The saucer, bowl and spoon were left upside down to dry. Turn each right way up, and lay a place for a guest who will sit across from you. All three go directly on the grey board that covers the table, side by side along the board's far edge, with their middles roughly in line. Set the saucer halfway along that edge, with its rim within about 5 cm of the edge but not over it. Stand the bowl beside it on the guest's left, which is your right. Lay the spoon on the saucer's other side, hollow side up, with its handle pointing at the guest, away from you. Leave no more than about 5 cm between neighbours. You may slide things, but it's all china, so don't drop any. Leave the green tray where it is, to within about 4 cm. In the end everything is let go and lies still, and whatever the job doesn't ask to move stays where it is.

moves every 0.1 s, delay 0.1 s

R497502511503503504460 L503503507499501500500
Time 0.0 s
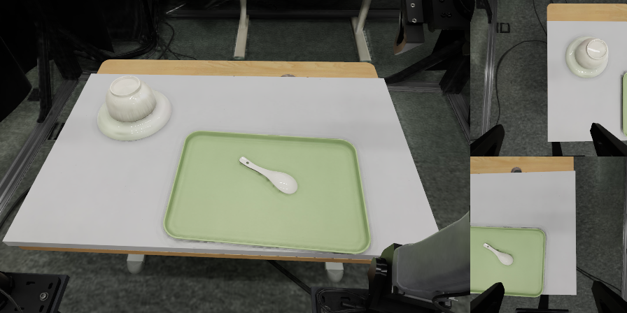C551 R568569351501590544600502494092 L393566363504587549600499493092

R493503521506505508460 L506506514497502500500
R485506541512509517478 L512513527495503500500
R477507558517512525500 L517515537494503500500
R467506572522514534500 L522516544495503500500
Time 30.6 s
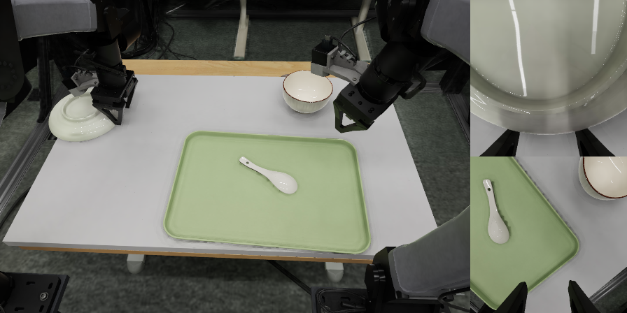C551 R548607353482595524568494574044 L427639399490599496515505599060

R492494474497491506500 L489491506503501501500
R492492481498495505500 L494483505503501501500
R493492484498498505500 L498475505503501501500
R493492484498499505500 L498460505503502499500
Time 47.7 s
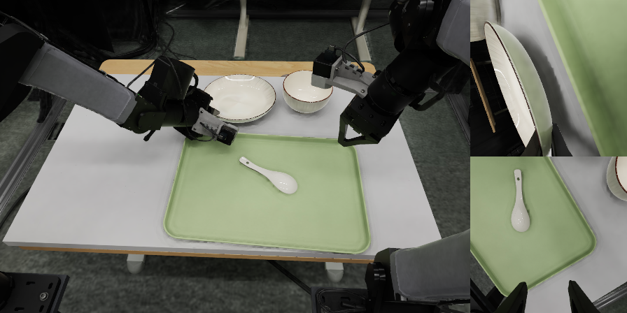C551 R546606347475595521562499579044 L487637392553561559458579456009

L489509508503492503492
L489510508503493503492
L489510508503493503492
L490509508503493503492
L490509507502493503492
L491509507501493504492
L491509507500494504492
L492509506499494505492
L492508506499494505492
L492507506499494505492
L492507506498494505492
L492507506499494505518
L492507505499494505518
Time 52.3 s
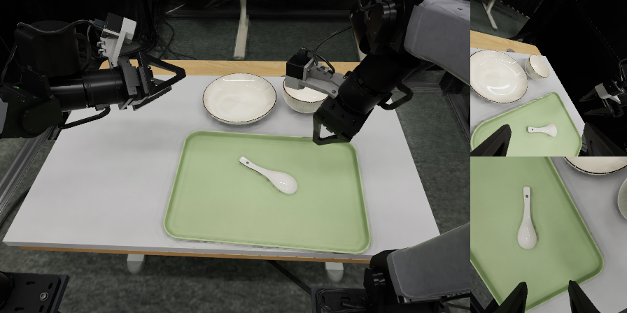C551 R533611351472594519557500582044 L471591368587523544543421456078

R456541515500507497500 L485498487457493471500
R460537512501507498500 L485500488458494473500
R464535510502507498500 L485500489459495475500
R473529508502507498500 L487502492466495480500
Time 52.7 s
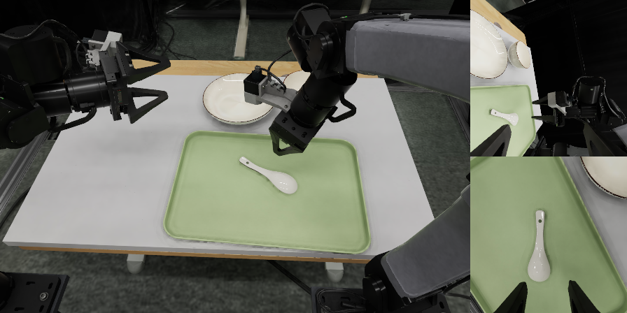C551 R517620354473595517557501582044 L468587363591515539520402490078

R479526506502507498500 L488503494471495484500
R490520505501506498500 L490507499479495490500
R498517504501506497500 L491510503486494495500
R503514502500505497500 L492512505490494498500
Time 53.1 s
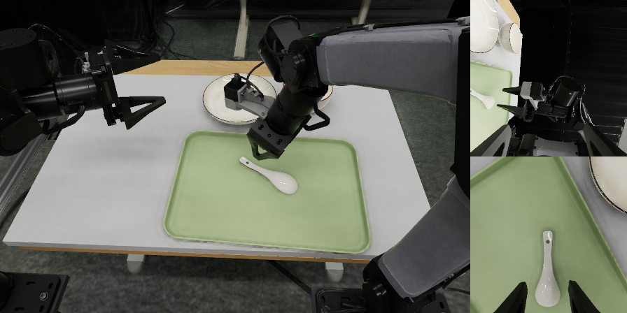C551 R511623355472594520560501580044 L467585360593510535507401509078

R504514500500503497500 L492513506493493500500
R504515499500502496500 L491514506494493501500
R504515498499502496500 L491515506494493501500
R504514498499502496500 L491515506494493502500
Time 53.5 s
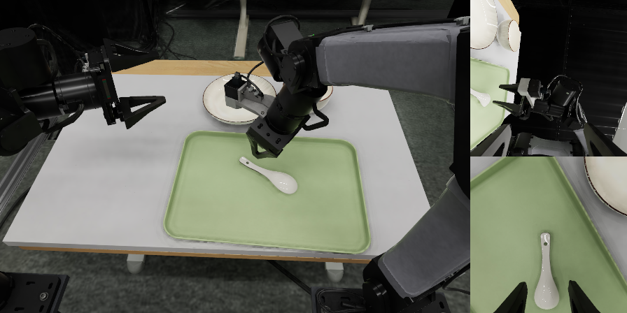C551 R511623356472594521561500579044 L467584360593509535506401511078

R504514498499502496500 L491515506495493502500
R503514498499502496500 L491515506495493502500
R503514498499502496500 L491516507495493502500
R503514498499501496500 L492517507494493502500
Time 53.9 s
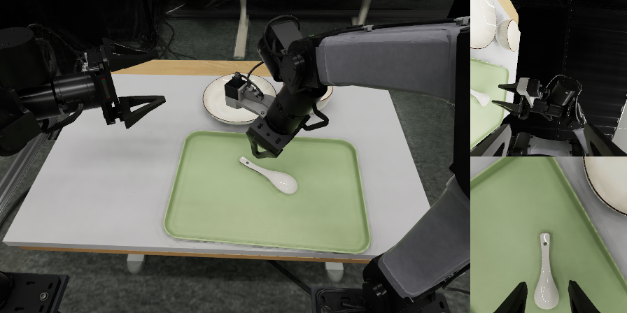C551 R511623356472594521561500579044 L467584360593509535505401511078

R504514498499501496500 L492517507494493502500
R504514498499501496500 L492516507494493502500
R504514498499501496500 L492516507495493502500
R504514498499501496500 L492517507495493502500
R504514498499501496500 L492517507495493502500
R503512498499501497500 L492516507495494502500
R502508499 L492517507494493502500
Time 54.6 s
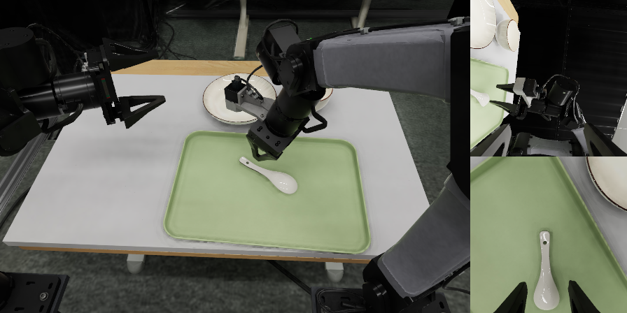C551 R512626355475595519561500579044 L467584360593509535505401511078

R501503501 L492517507494493502500
L491517507494493502500
L491517507495493502500
L492517507495493502500
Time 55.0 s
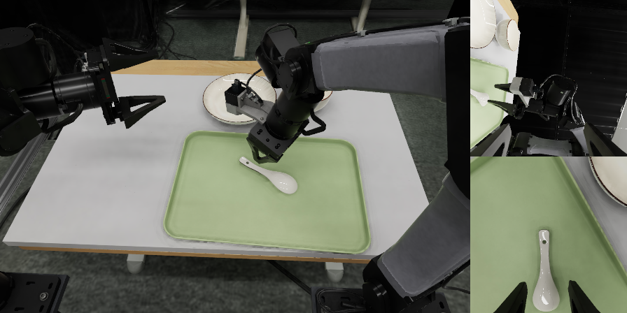C551 R512626355475595520561499579044 L467584360593509535505401511078

L492517507495493502500
L492517507495493502500
L491517507494493502500
L492517507494493502500
R499503500 L492517507494493502500
R498506500 L492517507494493502500
R498508500 L492517507495493502500
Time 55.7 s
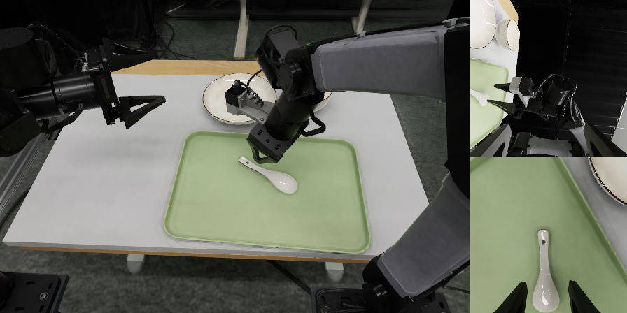C551 R512627355476595520562499579044 L467584360593509535505401511078

R497509500501499500500 L492517507495493502500
R497508501 L492514507495494502500
R496508502 L493511508496494502500
R496507503 L493511508496494502500
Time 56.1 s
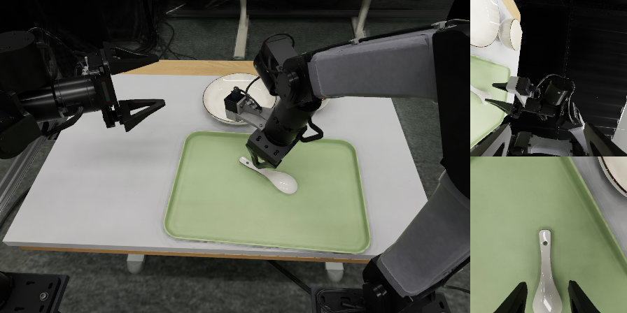C551 R511630355476595520561499579044 L467585360593510535505401513078

R498508503 L493511508496494502500
R499508502 L493511508496494502500
R499508502 L493511508496494502500
R499508502 L493511508496494502500
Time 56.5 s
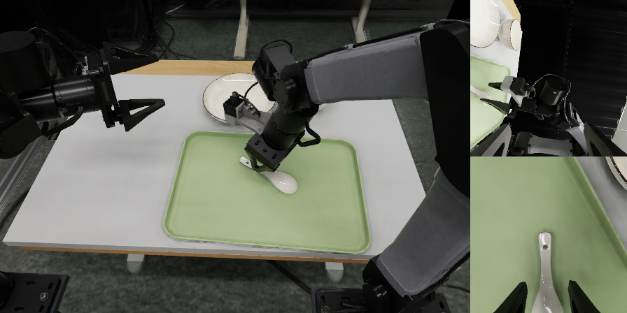C551 R511633355476595520561499579044 L467585360593510535505401513078

R498508502 L493511508496494502500
R499508502 L494511507496495502500
R499507502 L496510505497496502500
R499506502 L497509503497497502500
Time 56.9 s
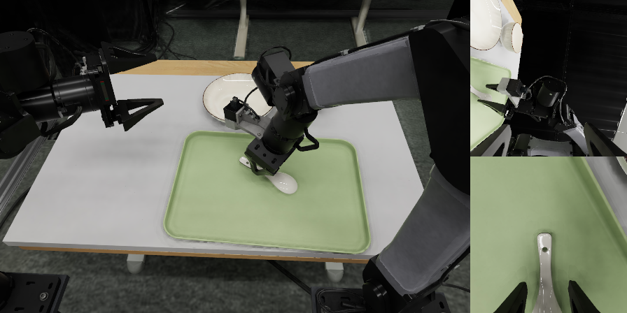C551 R511636355476595520561499579044 L466586361592510537505401513078

R499507502 L498508502497497501500
R499508502 L498508502497497501500
R499509502 L498507502497498501500
R499509502 L499505502
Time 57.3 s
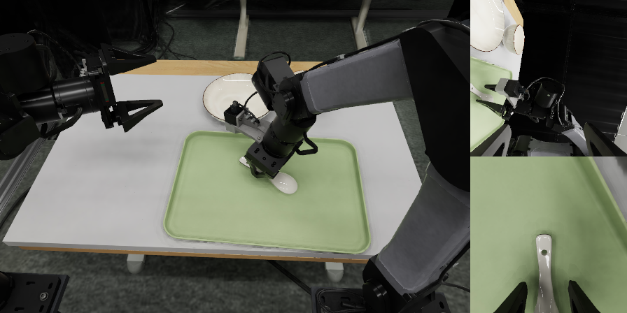C551 R511639355476595520561499579044 L465587361592511538506401515078

R499507502 L499505501
R499507502 L499505502
R499508502 L499505502
R500511501 L499505501
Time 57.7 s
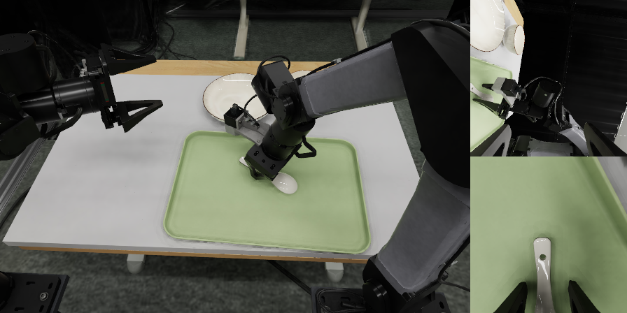C551 R511640356475594522561498579044 L465587361592511538505401515078

R500500500500500500500 L499505502
R500500500500500500500 L499505501
L499505501
L499505501
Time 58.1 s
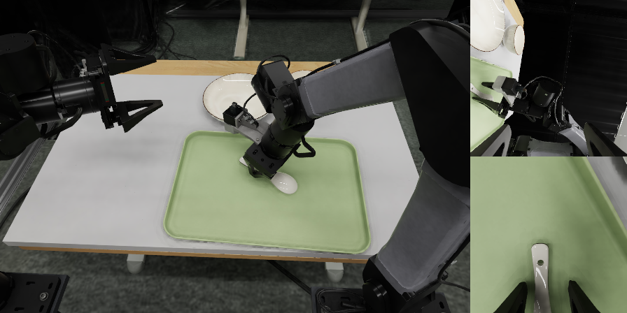C551 R510640357474594523562498579044 L465587361592511538505401515078

R501501499499500500460 L499505502
R501501499499500500460 L499505502
R501501499499500500477 L499505501
R501501499499500500486 L499505501
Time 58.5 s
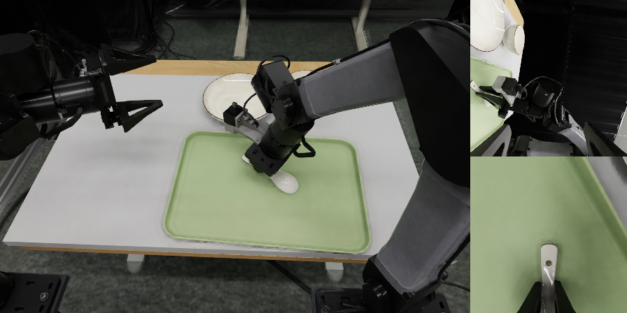C551 R510640357474594523562498579015 L465587361592511538505401515078

R501500499499500500486 L499505502
R501501499499500500486 L499505501
R500500498 L499505501
L499505501
L499505501
L499505502
R501493499 L500504501
R501486499 L500503501
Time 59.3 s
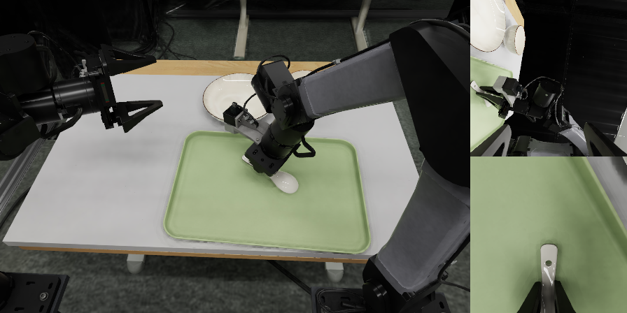C551 R510640357474594523562498579015 L465587361592511539506401515078

R500474500 L500503501
R498461502500501501490 L500503501
R492453509502506507490 L500502501
R487449516503511512490 L500502501
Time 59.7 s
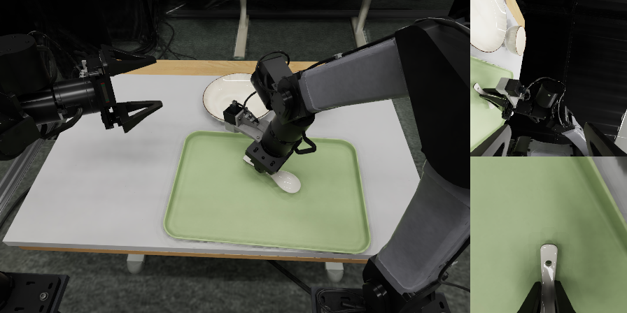C551 R510635356475595521563499578015 L465587361591511539506401515078

R481457522502518520490 L500502500
R475464526500523527490 L500502500
R471467532500527533490 L500502501
R467464541501529538490 L500502501
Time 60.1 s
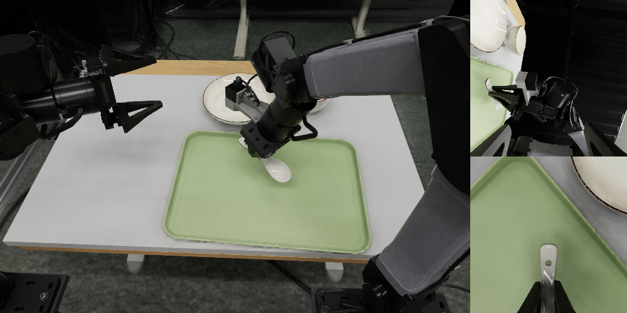C551 R507629361465590526576511563015 L465587361591512539506401516078

R465462543500528542490 L500502500
R466463542498527543490 L500502501
R469463538495524545490 L500502501
R471463534493522545490 L500502501
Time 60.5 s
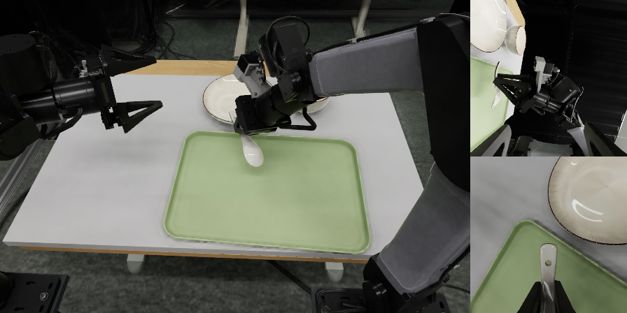C551 R499623371446575537583541538015 L465587361591512539506401516078

R474457531492519547490 L500502500
R475452529491516548490 L500502500
R478448525490512548490 L500502501
R481445521489509548490 L500502501
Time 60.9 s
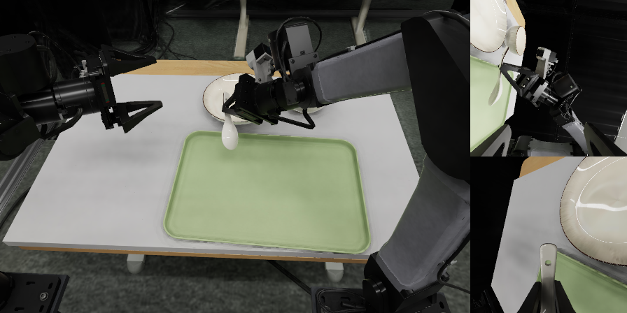C551 R493616378428555543565575514015 L465587361591512539506401516078

R485443514487505548490 L508502501
R488441508486501548490 L515502501
R492442502486496545490 L526501501
R495443497486493541490 L535500501
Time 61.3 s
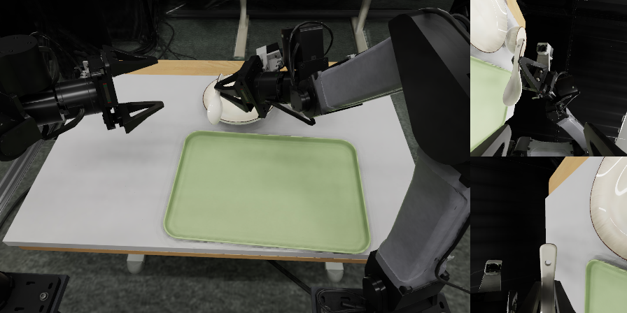C551 R490607381415529543528596492015 L467589361591513539507402517078

R497448494490491534490 L535495503500500500500
R499454492493491528490 L531488506502499499500
R499466492498492518490 L521486508503498498500
R501475494502494511490 L513489508503498498500
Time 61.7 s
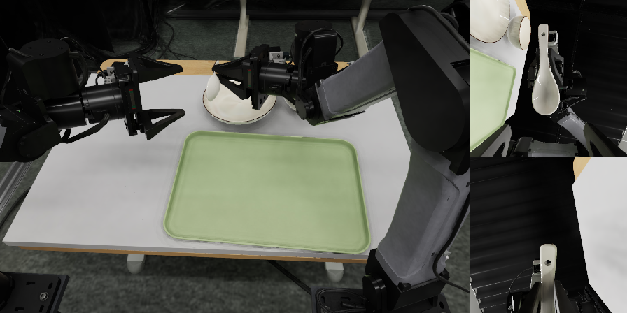C551 R489598380408509537501598478015 L476590359591515537509402519078

R501481496504495506490 L508492507502499498500
R502485497505497504490 L507490506502499498500
R502487498506498503490 L507489505503500498500
R503488499506498503490 L508489504503500498500
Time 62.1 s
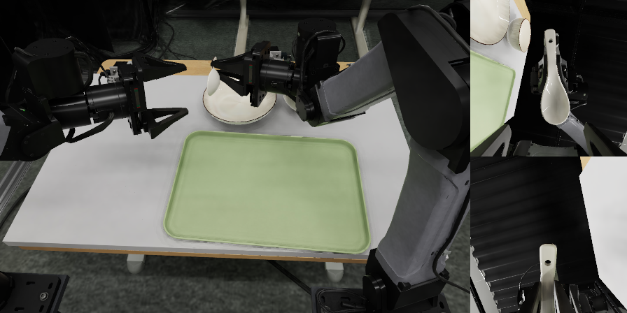C551 R489596379407506536498597477015 L476591360591516539509402520078

R503489499506498502490 L508489504503501498500
R503489499506498502490 L508489503503501498500
R503490500506498502490 L508489503503501498500
R503490500506498502490 L508489503503501498500
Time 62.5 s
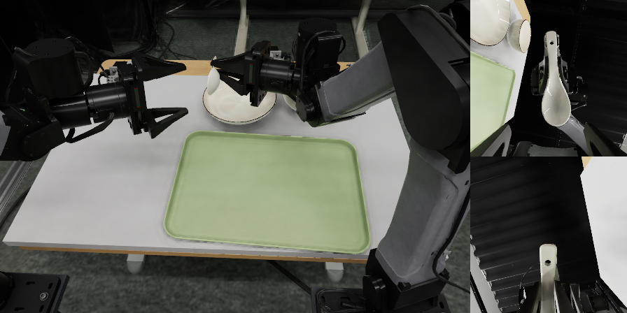C551 R488596379407506535497597477015 L476591360590516539509402520078

R503490500507498501490 L508489503503501498500
R503490500507498501490 L508489503503501498500
R503490500507498501490 L508489503503501498500
R503489500507499501490 L507491503503501498500
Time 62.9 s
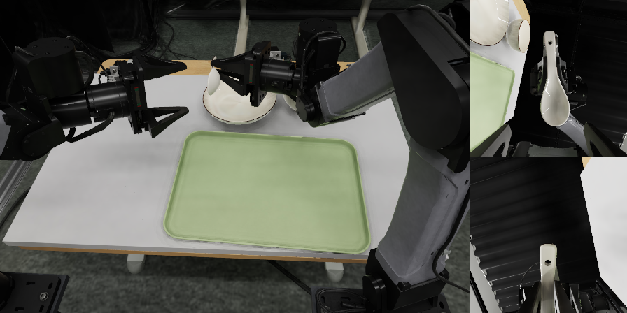C551 R489596379407506535497597476015 L477589361591515539508402519078

R502490500507499501490 L505494502
R502490500507499501490 L502496501
R503490500507499501490 L501495500
R502490500507499501490 L501495500
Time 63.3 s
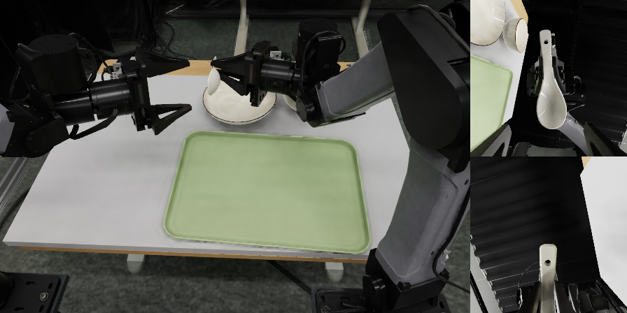C551 R489596379407506535497597476015 L478589361591515539508402518078

R502490500507499501490 L501495500
R503490500507499501490 L501495500
R503490500507499501490 L501495500
R502490500507499501490 L501495500
R502490500507499501490 L501495500
R502490500507499501490 L501497501
R503490500507499501490 L501498501
R503490500507499501490
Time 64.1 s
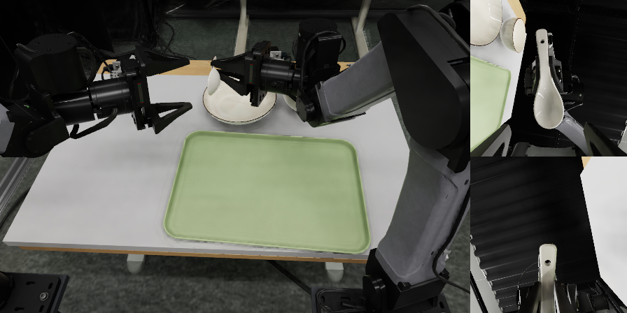C551 R489596379406505535497597477015 L478588361591513539507402517078

R502490500506499501490
R502491499506498501490
R502491499506498501490
R502491499506499501490
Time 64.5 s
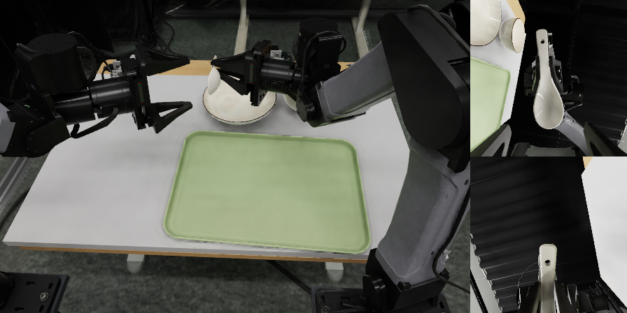C551 R489595379406505535497597477015 L478588361591513539507402517078

R502491500506499501490
R502492500505499501490
R502492500505499501490
R502492500505499501490
R502492500505499501490 L505499500499501500496
R502492500505499501490 L509499501498501500500
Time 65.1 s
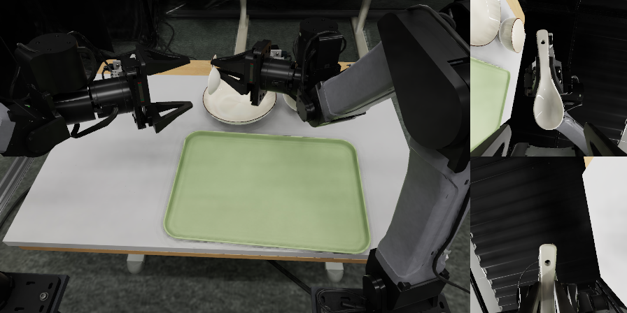C551 R489595379406505535497597478015 L478588361591513539507402517077

R502492500505499501490 L516499503497502500500
R502493500504499501490 L520501505495502500500
R501495500503499500490 L523504507494501500500
R500497500 L524506508494500500500
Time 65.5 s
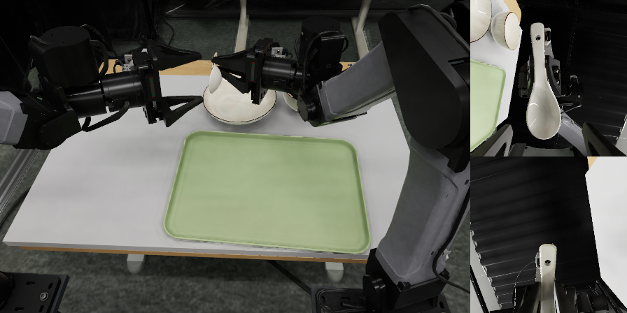C551 R489594379406503535496598480015 L485586363593512536506402517075

R500497500 L520507507494500501500
R500497500 L517507508495499501500
R500497500 L512505507496499501500
R500497500 L509507506497499501500
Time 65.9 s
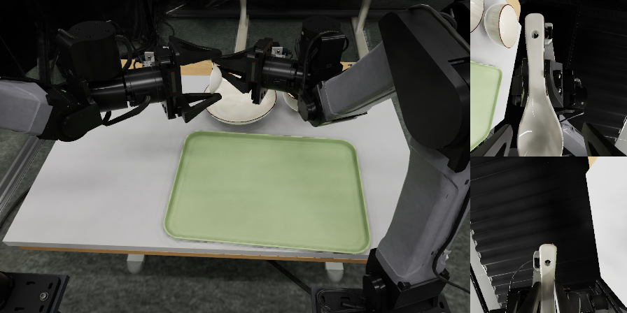C551 R489594379406503534496598480015 L492586365593513535506402519075

R500498500 L505508503497499501500
R500498500 L501507502497499501500
R500498500 L497504499497499501500
R500498500 L493502498
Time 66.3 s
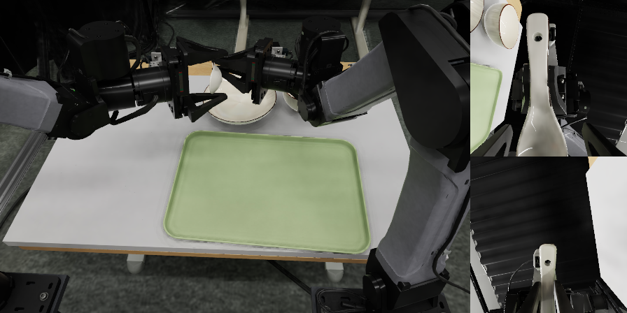C551 R489594379406503534496598480015 L493588366593514535507402520075

R500498500 L493502498498499500460
R500498500 L493502498498499500460
R500498500 L493502498497499500460
L494499498499499499460
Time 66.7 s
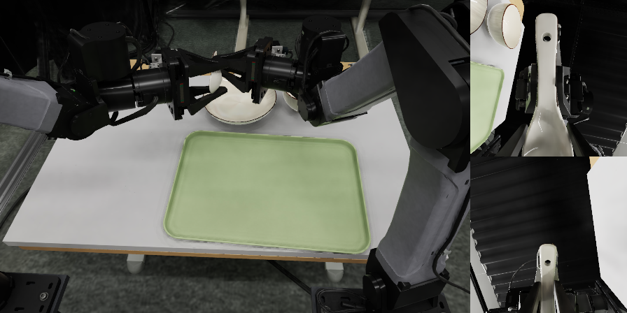C551 R489593379406503534496598481015 L493589365593515535508403521041

L494499498499499499460
L494499498499499499460
L494499499
L494499499
L494499498
L494499498
L495499498
L495498497
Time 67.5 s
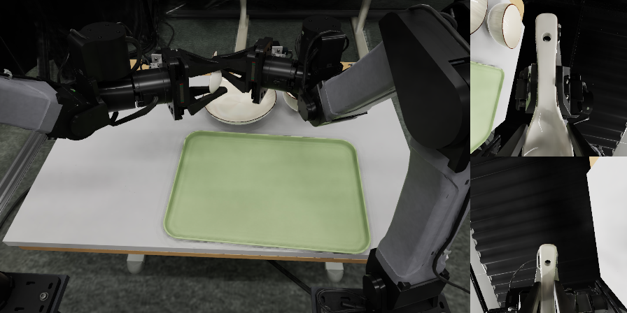C551 R489594379406503534496598481015 L493589365593515535508403521041

L495498497
L495498498
L494498498
L495498498
